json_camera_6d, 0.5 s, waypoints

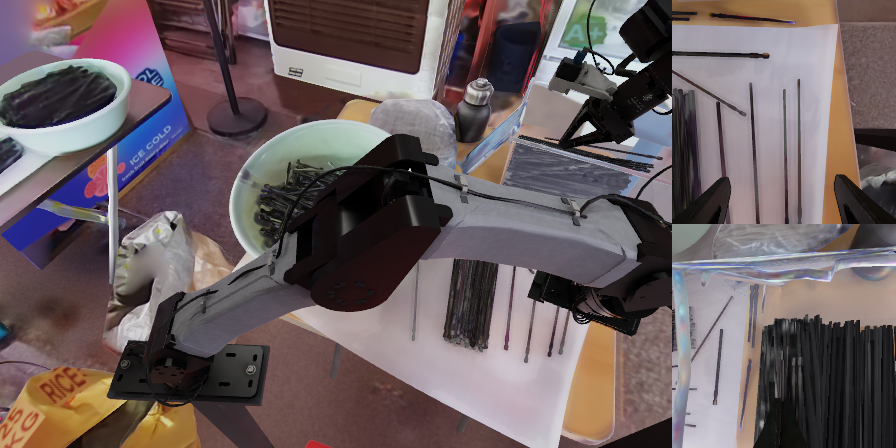R 396 -141 688, -51 46 72, 44 -58 68, 2. L 334 95 565, 28 17 94, 89 33 -32, 76. Camera 574, -3 -63 -78
{"right": {"position": [0.396, -0.141, 0.688], "rotation": [-0.738, -0.667, -0.099, 0.437, -0.585, 0.684], "gripper": 0.002}, "left": {"position": [0.334, 0.095, 0.565], "rotation": [0.370, -0.927, 0.059, 0.885, 0.333, -0.325], "gripper": 0.076}}

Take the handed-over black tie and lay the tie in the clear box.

{"right": {"position": [0.396, -0.139, 0.693], "rotation": [-0.731, -0.676, -0.086, 0.448, -0.573, 0.686], "gripper": 0.000}, "left": {"position": [0.329, 0.109, 0.584], "rotation": [0.379, -0.920, 0.098, 0.893, 0.335, -0.301], "gripper": 0.076}}
